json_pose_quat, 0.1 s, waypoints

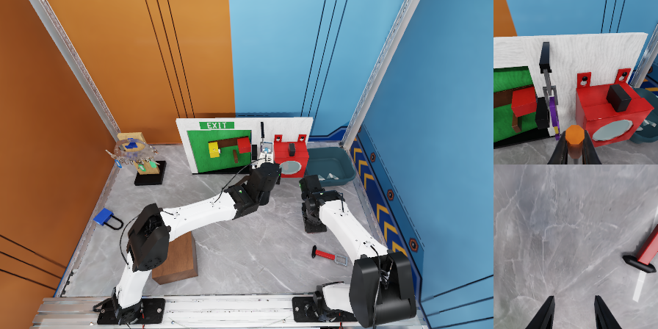R 259 -296 98, 24 -15 -96, -97 -5 -24, 39. L 416 -141 270, 96 -22 -20, -22 -98 1, 14. Camera -123 -69 888, 64 0 -77, -1 -100 -1
{"right": {"position": [0.259, -0.296, 0.098], "rotation": [0.031, -0.709, 0.690, -0.139], "gripper": 0.039}, "left": {"position": [0.416, -0.141, 0.270], "rotation": [0.075, 0.770, -0.080, 0.628], "gripper": 0.014}}

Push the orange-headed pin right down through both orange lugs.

{"right": {"position": [0.209, -0.312, 0.077], "rotation": [-0.021, -0.677, 0.731, -0.076], "gripper": 0.040}, "left": {"position": [0.418, -0.155, 0.264], "rotation": [0.061, 0.771, -0.072, 0.630], "gripper": 0.000}}
